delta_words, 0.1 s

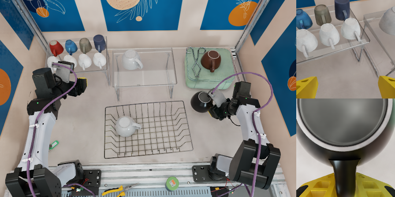R 306 854 422, -29 88 39, 78 -2 63, 15. L -308 703 495, 20 51 84, 97 -1 -23, 70. Camera 964, 0 87 49, 100 0 0

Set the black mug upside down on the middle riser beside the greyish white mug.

R left 20 up 59 away 20 tipnear 4 cw 1 tipright 1 close 15 L right 0 close 1
